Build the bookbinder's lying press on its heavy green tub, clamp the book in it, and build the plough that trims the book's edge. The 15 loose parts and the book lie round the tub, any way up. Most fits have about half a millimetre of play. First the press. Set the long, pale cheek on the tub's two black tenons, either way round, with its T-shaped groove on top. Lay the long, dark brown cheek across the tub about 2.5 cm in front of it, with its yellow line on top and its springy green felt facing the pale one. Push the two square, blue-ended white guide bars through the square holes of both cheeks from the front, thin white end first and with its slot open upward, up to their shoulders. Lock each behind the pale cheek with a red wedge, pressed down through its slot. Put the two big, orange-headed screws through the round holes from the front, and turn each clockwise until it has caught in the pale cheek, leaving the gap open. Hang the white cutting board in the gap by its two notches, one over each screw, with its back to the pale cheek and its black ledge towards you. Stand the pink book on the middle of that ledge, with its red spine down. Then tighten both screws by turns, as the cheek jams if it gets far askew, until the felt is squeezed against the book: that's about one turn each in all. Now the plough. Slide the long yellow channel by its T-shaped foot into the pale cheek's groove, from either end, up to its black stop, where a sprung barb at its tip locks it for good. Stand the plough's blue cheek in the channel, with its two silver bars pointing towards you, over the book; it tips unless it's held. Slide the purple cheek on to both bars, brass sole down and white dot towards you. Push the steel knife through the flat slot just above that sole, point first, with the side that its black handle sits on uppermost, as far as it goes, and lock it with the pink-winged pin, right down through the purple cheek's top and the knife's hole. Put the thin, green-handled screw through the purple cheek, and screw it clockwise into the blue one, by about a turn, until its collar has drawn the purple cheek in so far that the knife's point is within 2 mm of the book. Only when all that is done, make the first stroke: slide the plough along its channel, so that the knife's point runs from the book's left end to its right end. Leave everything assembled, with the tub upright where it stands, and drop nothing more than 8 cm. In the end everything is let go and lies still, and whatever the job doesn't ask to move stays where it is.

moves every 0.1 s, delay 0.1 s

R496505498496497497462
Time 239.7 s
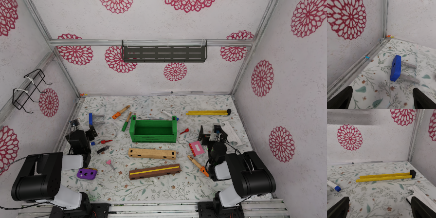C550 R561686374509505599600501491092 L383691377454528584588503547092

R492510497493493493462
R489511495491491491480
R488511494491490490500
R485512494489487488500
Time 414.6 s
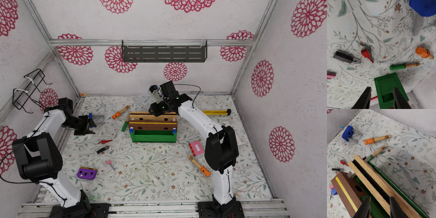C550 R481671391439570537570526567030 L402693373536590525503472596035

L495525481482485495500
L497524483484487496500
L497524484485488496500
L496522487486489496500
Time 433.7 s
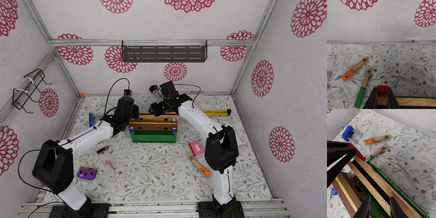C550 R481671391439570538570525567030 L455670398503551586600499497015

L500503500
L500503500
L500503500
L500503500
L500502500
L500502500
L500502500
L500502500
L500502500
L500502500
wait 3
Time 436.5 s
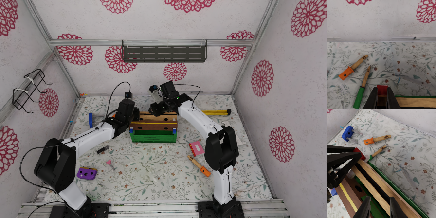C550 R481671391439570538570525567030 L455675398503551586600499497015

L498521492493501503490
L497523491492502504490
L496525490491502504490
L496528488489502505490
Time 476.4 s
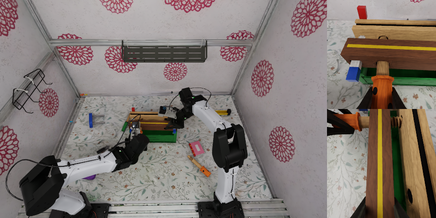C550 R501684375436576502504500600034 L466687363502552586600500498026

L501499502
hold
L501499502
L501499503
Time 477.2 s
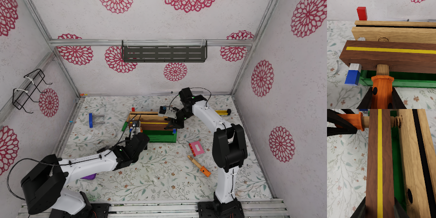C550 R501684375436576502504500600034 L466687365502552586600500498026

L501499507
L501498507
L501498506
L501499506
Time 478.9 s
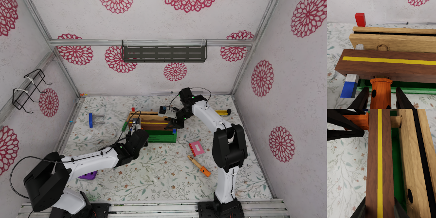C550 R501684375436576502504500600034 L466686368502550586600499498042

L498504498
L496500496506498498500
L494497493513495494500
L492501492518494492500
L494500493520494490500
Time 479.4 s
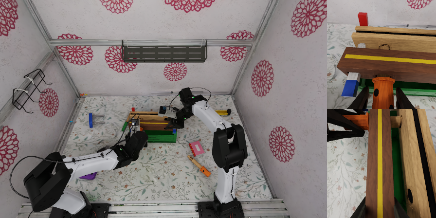C550 R501684375436576502504500600034 L465688367502546589600497500042

L498493497518495490500
L499490499519495489500
L499491497520495488500
L497494495521495487500
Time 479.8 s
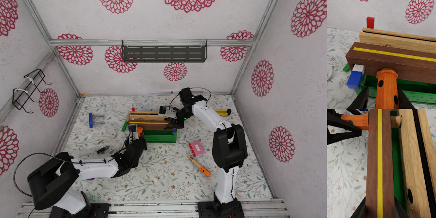C550 R501684375436576502504500600034 L465688366502531595599488502042

L497493494521495486500
L500487497522496483500
L503482499522497480500
L502482499518499483500
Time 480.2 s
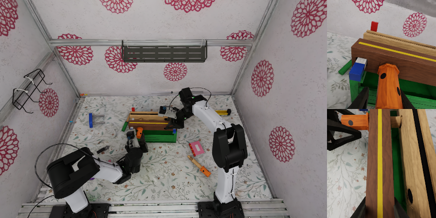C550 R501684375436576502504500600034 L465689366501513599597478502042

L500483497512498464500
L498485495507499446500
L497492494503500430500
L498500494500501423500
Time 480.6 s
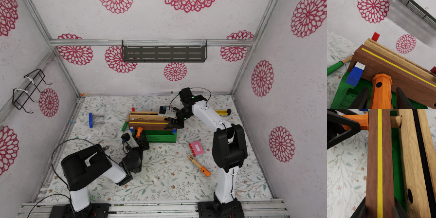C550 R501684375436576502504500600034 L466684367501500600584446499042

L498505494498502420500
L498507494497502418500
L498508494497502441500
L499508495498502463500
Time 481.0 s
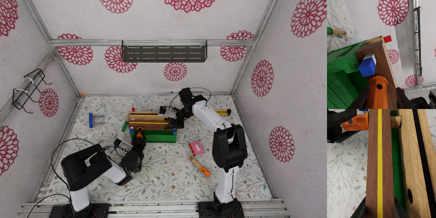C550 R501684375436576502504500600034 L465683367500498600524403498042

L500508495498502482500
L500508494498501491500
L500508495498501496500
L500508495
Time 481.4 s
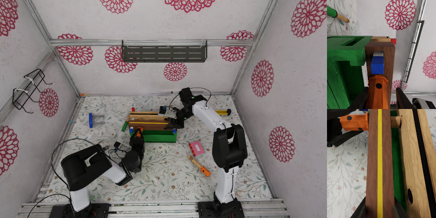C550 R501684375436576502504500600034 L465683367500498600501400498042

L499507496
L499506497
L499504498
L500503499
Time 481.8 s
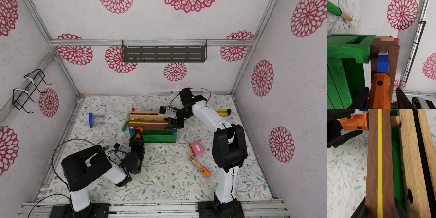C550 R501684375436576502504500600034 L465685366501500600499400500042

hold
hold
hold
hold
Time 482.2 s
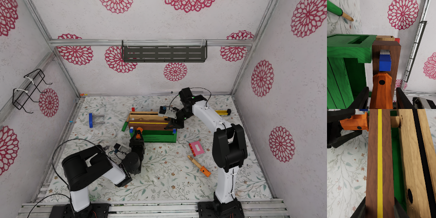C550 R501684375436576502504500600034 L465685366501500600500400500042

L500500500500500501495
L500500502500500501495
L500500502500500501490
L500500502500500501490
L500500502500500501490
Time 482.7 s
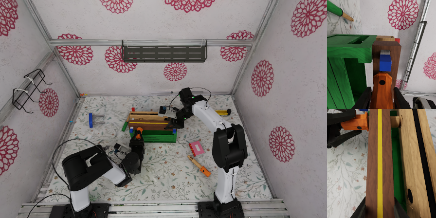C550 R501684375436576502504500600034 L465685366501500600500400500033

L500499502500500501490
L501499501500501500490
L501499501500501500490
L501499501500501500495
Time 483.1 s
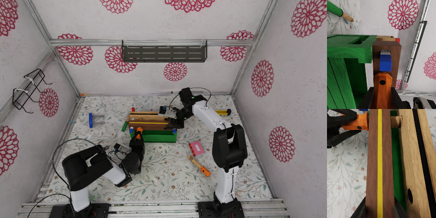C550 R501684375436576502504500600034 L465685366501500600500400500026

L501499501500500500495
L501499505501500523495
L501499507501500545505
L501499508501499563500
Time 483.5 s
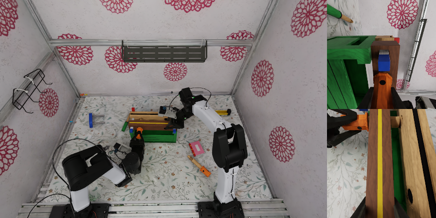C550 R501684375436576502504500600034 L465685366501500600510401500026

L501499507502499572500
L501499506502499578500
L500500505502499580500
L500500504501499581500
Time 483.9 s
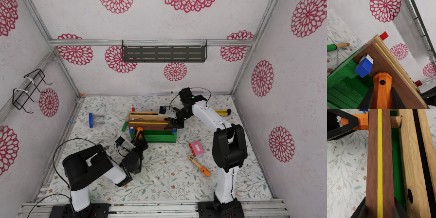C550 R501684375436576502504500600034 L465685366501500600570428499026

L500500504501499582500
L500500505501499582500
L500500506501499582500
L500500506501499582500
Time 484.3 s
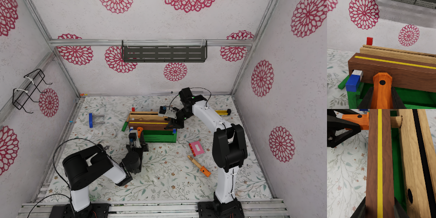C550 R501684375436576502504500600034 L466685367501499600600498499026

L500500505502499582500
L499500505501499560500
L499500505501499537500
L499500505500499518500
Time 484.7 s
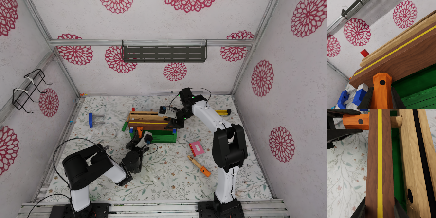C550 R501684375436576502504500600034 L466685367501500600577563499026

L499500505500500508500
L500500500500500500500
L500500500500500500500
hold
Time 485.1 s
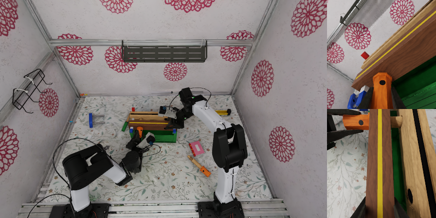C550 R501684375436576502504500600034 L466685367501500600570571499026

hold
hold
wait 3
L500500500500500518500
L500500500501499537500
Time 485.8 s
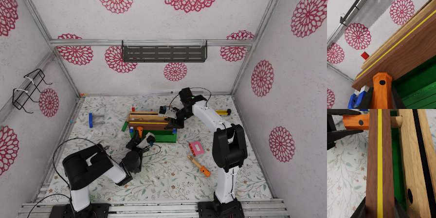C550 R501684375436576502504500600034 L466685367501500600569573499026

L500500500501499553500
L500500500501499562500
L500500500501499566500
L500500500501499568500
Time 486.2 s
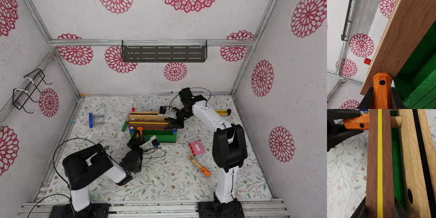C550 R501684375436576502504500600034 L466685367501500600530596500026

L500500500501499550500
L500500501501500532500
L500500501500500517500
L500500501500500509500
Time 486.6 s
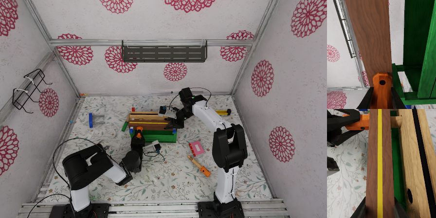C550 R501684375436576502504500600034 L466685367501500600485599500026

L500500500500500500500
L500500500500500500500
hold
hold
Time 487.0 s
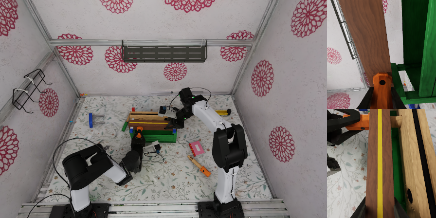C550 R501684375436576502504500600034 L466685367501500600481598500026

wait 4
R500500500500500500517 L500500500500500499490
R500500500500500500517
R500500500499500500511
hold
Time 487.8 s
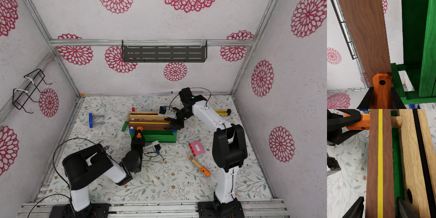C550 R501684375436576502503500600049 L466685367501500600481598500026

hold
R499498501
R507484499501500501500 L500500500500500500524
R515471498502499502500 L500500500500500500524
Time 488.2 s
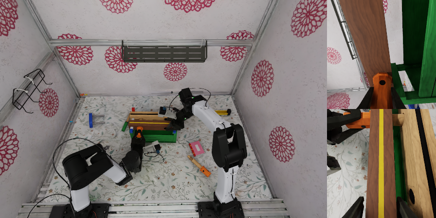C550 R501685375436577501503501600050 L466685367501500600481598500029

R516466496502498502500 L500499500500500500516
R522467496503500502500 L499495487501499497500
R525470493502501502500 L496491475502498494500
R530477486500502502500 L496493464500499491500
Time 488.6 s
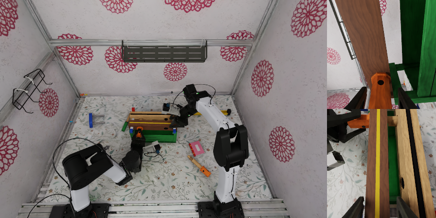C550 R507680376437577502503500600050 L466687366501501600480598499048

R534481483500503501500 L497492459500499488500
R538483479500505501500 L495487468500499482500
R540486476500506500500 L493488477500498479500
R533488480501505500500 L491489486500498481500
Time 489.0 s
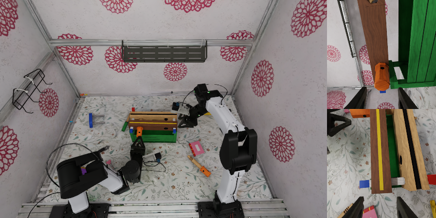C550 R519676373438578505509501600050 L468685355505502600490600498048

R532489480501505500500 L492490490500498481500
R533493477501506499500 L494491491499499482500
R538495474501507498500 L494490492499500481500
R539495471501508498500 L495490493499501480500
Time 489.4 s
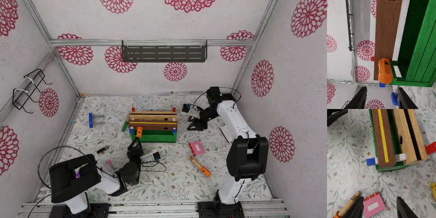C550 R530675368439579509517501599050 L466683353504502600508600498048

R538495469501509498500 L496491495499502479500
R535498468501508498500 L498492496499503480500
R532501465500509498500 L497492497499502480500
R529504464500509498500 L497491497499502480500
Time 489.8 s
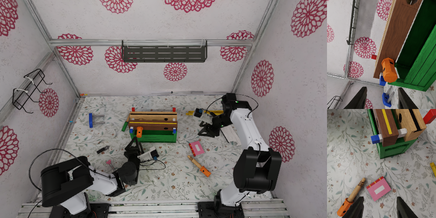C550 R543674361442579517528501596050 L465681353505502600527596497048

R527506463500509498500 L496491498499501480500
R525508462500509498500 L495491498499501480500
R522511461500510499500 L494491499498501480500
R520513460499510499500 L495491499498502480500
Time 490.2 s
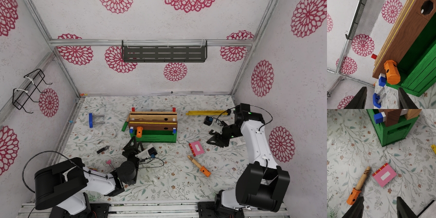C550 R553677350445580523540501592050 L465679352506502600545589495048

R517516461500511498500 L495491499498502479500
R515519462501512497500 L495493498498502479500
R512520465501511497500 L496495498498502481500
R510523468502511497500 L495494498498501481500
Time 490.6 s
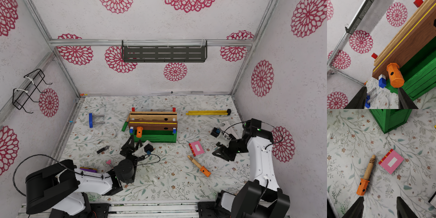C550 R559683338449581529552501585050 L464676353507503600562578494048

R507527470502512498500 L495494498498501480500
R505530471501512498500 L495493499499501480500
R502531473500512498500 L495493499499501479500
R499533476499513499500 L495494499498502479500
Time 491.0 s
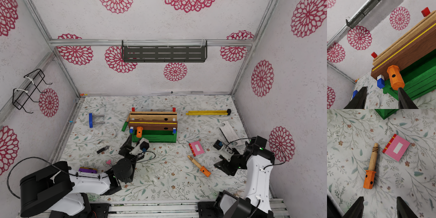C550 R561691327455581536563501577050 L463675353508503600575565492048

R498531479499512500500 L495494498498502480500
R492532484498509501500 L494494498498502478500
R494520493499506501500 L496497498499501484500
R497512497499504501500 L497499497499501490500
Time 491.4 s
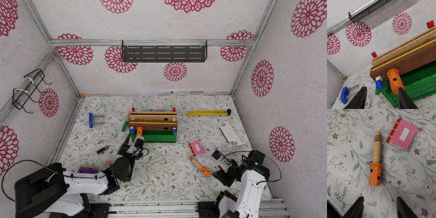C550 R560701320459582540571501570050 L462673354509503600587548491048

R500504501 L498499497500501495500
R500503500 L498499497
R499503499 L498499497
R499503499 L498498497
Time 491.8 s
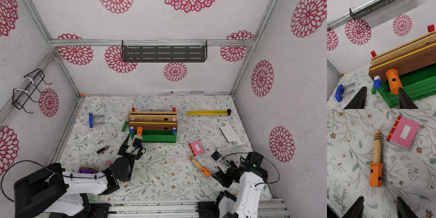C550 R559702320459582541572502569050 L462674354509503600590543490048

R499502499 L498497498
L499496498
L500497499
hold
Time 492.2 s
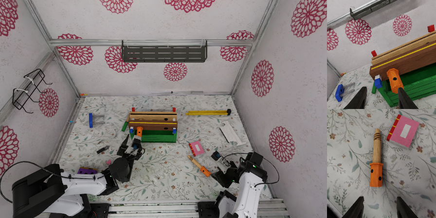C550 R559703320460582541573502568050 L461673353510503599590543490048

hold
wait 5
R499509502501502497500
R497517505501503495500
R492523508502504496500
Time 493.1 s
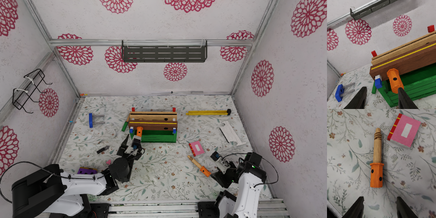C550 R558705320460582540573502569050 L461673353510503599590542490048

R491522513503506497500
R493520515502507499500
R496517517501507500500
R501511518502507500500
